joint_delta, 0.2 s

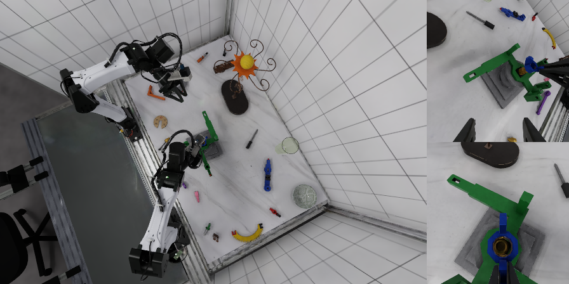R joints 54 86 64 -24 20 22, 289 -8 163, 64 32 -70, 42 -91 -2, 7. L joints 6 84 78 -63 50 25, 323 210 242, 31 -73 -61, -59 -65 48, 46. Camera 297 -149 976, 8 16 -98, 89 -45 0

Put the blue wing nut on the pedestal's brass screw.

R502503501499499497493 L500500500500500500499
